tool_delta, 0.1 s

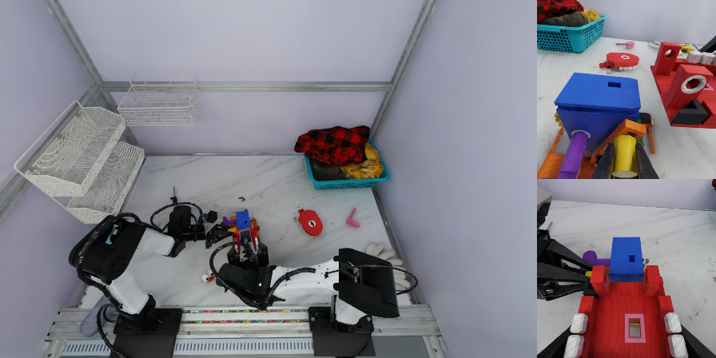R -69 754 307, -18 46 87, 98 0 20, 80. L -137 793 379, 95 26 18, 20 -6 -98, 18. Camera 883, 0 79 62, 100 -1 0

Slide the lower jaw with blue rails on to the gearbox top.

R503500507501500501458 L500500500500500500482
